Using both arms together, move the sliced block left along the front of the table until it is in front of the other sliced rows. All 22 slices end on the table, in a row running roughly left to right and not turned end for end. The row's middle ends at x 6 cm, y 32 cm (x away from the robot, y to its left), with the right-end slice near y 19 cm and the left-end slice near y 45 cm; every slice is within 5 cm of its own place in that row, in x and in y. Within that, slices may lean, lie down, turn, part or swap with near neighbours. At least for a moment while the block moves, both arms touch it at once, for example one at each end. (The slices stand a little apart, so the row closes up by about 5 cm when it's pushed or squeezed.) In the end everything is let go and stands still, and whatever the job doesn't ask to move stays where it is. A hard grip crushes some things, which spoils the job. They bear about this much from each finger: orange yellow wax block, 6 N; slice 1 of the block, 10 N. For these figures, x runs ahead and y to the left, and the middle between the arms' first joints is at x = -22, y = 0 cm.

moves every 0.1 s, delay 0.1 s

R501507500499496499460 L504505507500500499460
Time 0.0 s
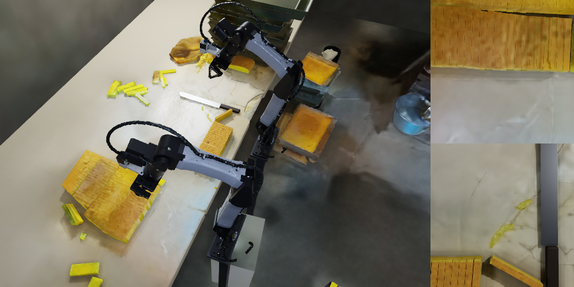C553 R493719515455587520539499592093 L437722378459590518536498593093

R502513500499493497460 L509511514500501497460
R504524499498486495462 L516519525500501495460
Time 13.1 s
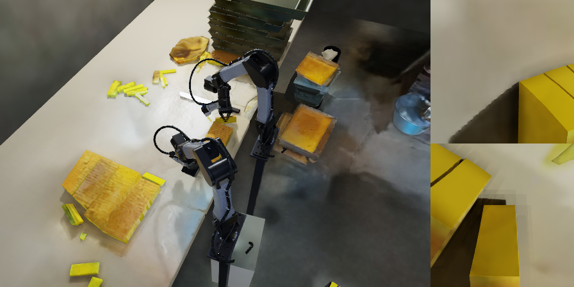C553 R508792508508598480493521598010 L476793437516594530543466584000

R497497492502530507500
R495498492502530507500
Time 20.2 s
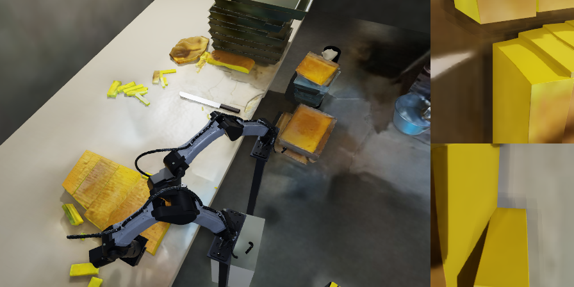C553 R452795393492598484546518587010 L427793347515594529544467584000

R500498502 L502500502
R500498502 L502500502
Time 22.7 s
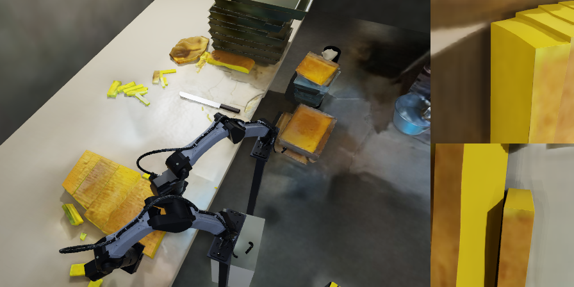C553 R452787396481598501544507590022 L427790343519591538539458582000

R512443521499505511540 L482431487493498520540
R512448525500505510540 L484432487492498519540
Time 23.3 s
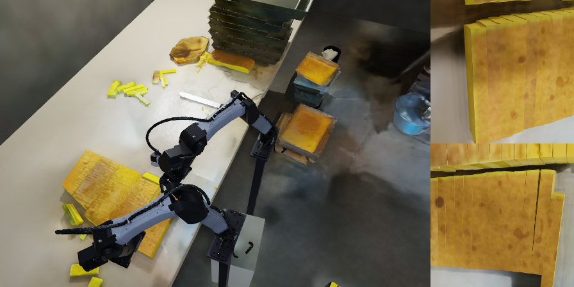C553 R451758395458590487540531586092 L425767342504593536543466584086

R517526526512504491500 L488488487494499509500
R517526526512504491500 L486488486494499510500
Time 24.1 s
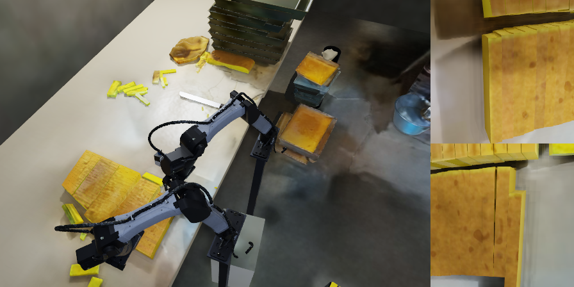C553 R455763401463593497545521587092 L422763340496595532545473585093

R501500502 L500502498
L501502499
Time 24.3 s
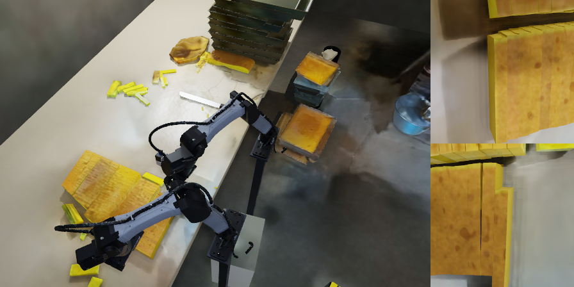C553 R456764402465594499546518587092 L422763339496595531545474586093

R498498498 L502501500
R497498497
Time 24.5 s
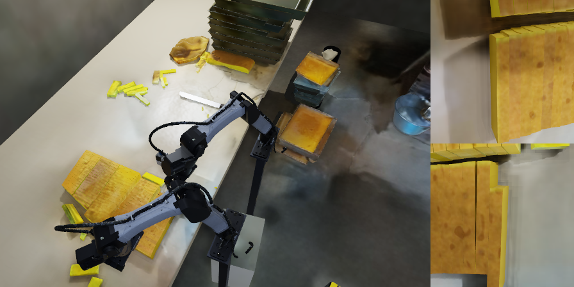C553 R456764402466594499546517587092 L422763339496595530545475586093

R497497497 L501501501
R497498497
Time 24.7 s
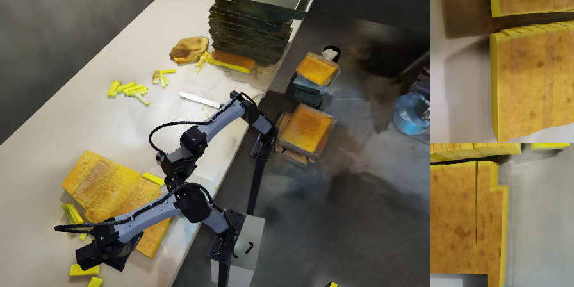C553 R456764402465594499546518587092 L422763339496595530545475586093

R498500498 L501501501
R499502499 L501501501
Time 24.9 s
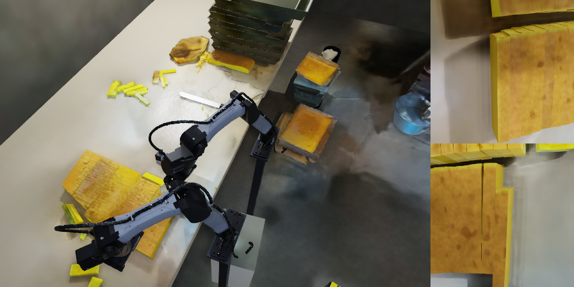C553 R455763402465594498546519587092 L422763339496595530545475586093

R500503499 L501501501
R500503499 L501501501
R500503499
R500503500
R500503500
R500503500
R500503500
R500503499
R500503499
R500502499
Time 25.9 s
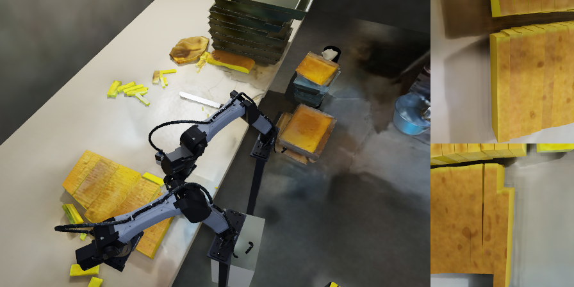C553 R455763402465594498546519587092 L422763339496595530545475586093

hold
hold
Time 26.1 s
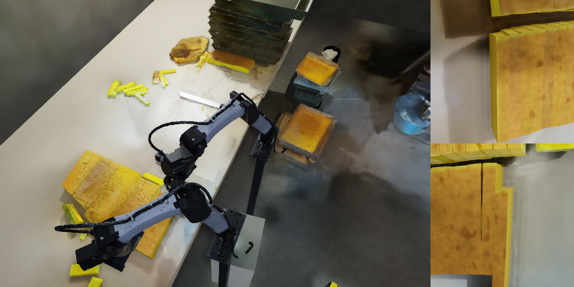C553 R455764402465594499546518587092 L422763339496595530545475586093

done
